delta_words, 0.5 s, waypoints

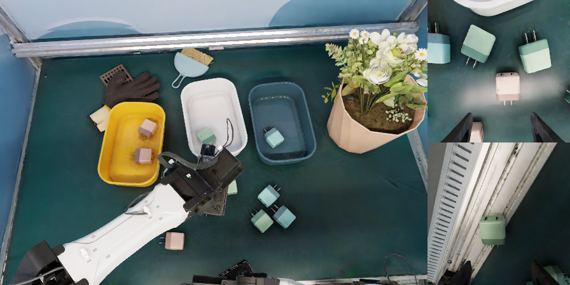R 50 752 -43, 0 100 0, -49 0 87, 62. L -38 747 164, 2 98 20, 99 1 -16, 62. Camera 847, -2 92 38, 100 2 0

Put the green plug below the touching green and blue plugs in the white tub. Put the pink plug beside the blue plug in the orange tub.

R right 13 down 22 near 9 ccw 4 tipright 1 open 1 L right 8 down 29 near 3 tipaway 3 ccw 3 open 1
